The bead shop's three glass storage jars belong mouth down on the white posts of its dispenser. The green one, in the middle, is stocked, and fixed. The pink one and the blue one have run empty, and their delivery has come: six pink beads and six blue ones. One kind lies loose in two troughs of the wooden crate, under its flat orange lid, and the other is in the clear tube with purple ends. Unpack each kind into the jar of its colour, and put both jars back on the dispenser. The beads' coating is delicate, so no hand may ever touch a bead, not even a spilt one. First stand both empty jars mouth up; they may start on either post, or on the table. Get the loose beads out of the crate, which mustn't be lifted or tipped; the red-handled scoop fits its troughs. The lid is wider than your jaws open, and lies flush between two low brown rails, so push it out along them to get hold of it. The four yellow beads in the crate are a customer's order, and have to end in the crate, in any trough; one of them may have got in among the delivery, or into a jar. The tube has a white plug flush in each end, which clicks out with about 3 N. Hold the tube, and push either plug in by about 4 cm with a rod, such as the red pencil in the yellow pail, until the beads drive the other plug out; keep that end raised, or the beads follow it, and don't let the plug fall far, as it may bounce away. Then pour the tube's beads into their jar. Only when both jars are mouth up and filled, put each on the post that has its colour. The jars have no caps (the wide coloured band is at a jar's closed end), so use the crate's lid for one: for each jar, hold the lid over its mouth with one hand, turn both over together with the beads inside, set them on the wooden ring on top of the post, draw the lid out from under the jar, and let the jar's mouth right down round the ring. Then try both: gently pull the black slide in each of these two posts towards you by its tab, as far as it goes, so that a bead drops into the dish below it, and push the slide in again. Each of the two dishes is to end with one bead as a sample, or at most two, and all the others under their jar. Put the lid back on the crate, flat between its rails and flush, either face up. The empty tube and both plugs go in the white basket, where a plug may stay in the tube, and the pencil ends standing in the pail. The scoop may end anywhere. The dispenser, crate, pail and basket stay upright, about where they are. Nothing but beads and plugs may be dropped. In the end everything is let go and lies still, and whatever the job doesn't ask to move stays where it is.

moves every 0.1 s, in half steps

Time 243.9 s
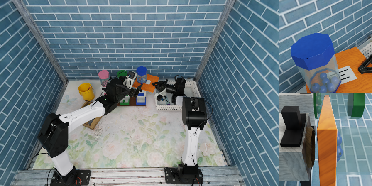C551 R523675411407500536500400500006 L498651394551519584582519446091

R497510501 L492522529462464482500
L488508523472468484500
L489492521481472484500
R501496498 L492480520489476485500
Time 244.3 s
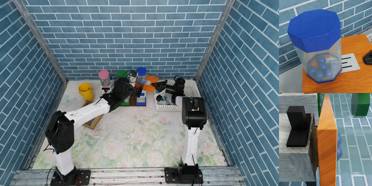C551 R523676411407501536500400501006 L498658396541533585589509454091

R501496498 L498472521493478486500
R501494498 L501472520495480487500
R501494498 L498468516499484487500
R501496498 L498464514501484487500
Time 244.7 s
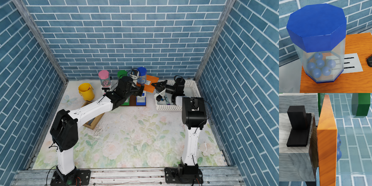C551 R523676412407501536500400501006 L499660398536538585591505459091

R501496498 L500462517502484486500
R501496498 L502456516503486486500
R501496498 L499458513505490487500
R500496500 L494458509506492490500
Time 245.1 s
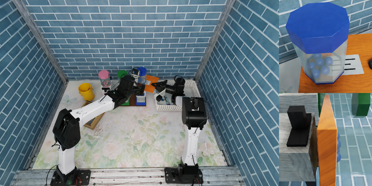C551 R523676412407501536500400501006 L500661399534539586592504462091

R500496500 L494458509507492488500
R500496500 L494456509509492489500
L494456509509492489500
L496458509508494490500
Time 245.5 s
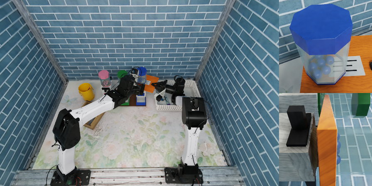C551 R523676412407501536500400501006 L500659400533538586593503464091

L497462507508496490500
L498474504505498493500
L497486501
L497490501
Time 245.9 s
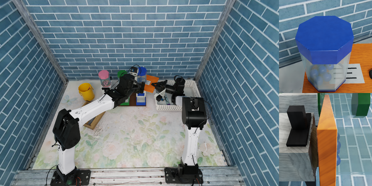C551 R523676412407501536500400501006 L500657400533536587594501465091

L497490501
L498490499
L498490499
L499492497
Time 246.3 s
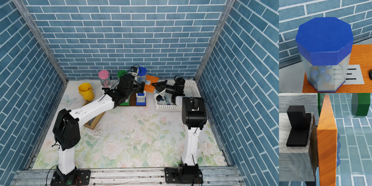C551 R523676412407501536500400501006 L500656400533535588594500465091

L499492497
L501492498
L499492497
L501492498
L501492498
L501492498
L499494497
L498494499
L498494499
L501500498
hold
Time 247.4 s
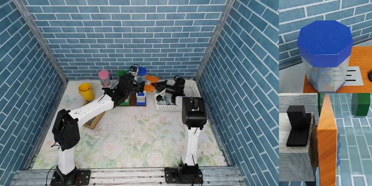C551 R523676412407501536500400501006 L499655400533535588594500465091

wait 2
L505506509
L510510517499504502500
R499502497502500501495 L516520539
R498506495 L522540557496506505500
R498512495 L521570571492504510500
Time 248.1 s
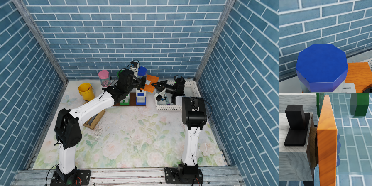C551 R523676412407500536499400499006 L502648405536529589593498463091

R497518492 L520592568488502513500
R497524492 L518592552486502514500
R497526492493498501495 L518580542488502513500
R497528492491498501495 L514568534489502511500
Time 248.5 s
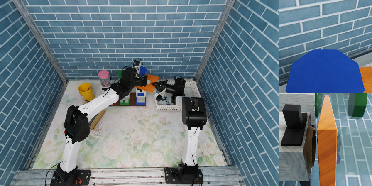C551 R523675411407499536500400496006 L505653412536530588593498463091

R497530492491498501495 L511566532490500509500
R497530492491498501495 L507570531489500511500
R497532492491498501495 L506576528489500511500
R496532494491498501495 L504576523488500513500
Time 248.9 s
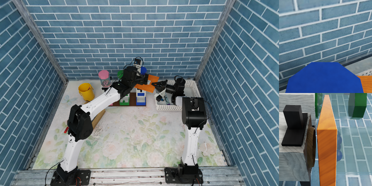C551 R523675411407499536500400497006 L506653415536529589593498463091

R496530494491500501495 L504576523488500513500
R497526497491500501495 L505570524489500511500
R497528497491500501495 L505570524489500511500
R497522497493498501495 L504572521489500511500
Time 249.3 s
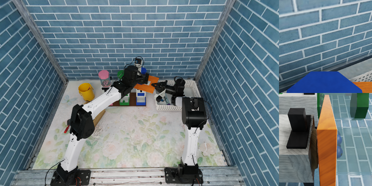C551 R523676411407499536500400498006 L507653417536528589593498463091

R498520499494498500495 L501574518489500511500
R498518499 L501572513489500511500
R500516500 L501570513489500511500
R500514500 L501570513489500511500
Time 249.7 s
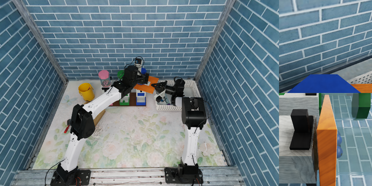C551 R523677411407500536500400500006 L507654418536529589593498463091

R500510500 L501570513489500511500
R500508500 L500564511489500511500
L498542506493500508500
L497514501
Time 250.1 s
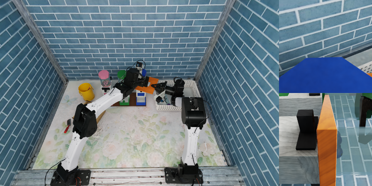C551 R523679411407501536500400501006 L507663419535535587593501463091

L501494498
L501490498
L501490498
L501490498
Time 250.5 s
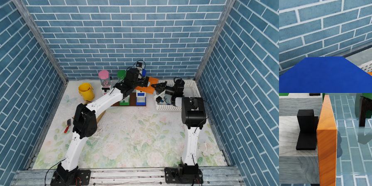C551 R523679411407501536500400501006 L507663419535535587593501463091

L501492498
L500492500
L501492498
L501492498
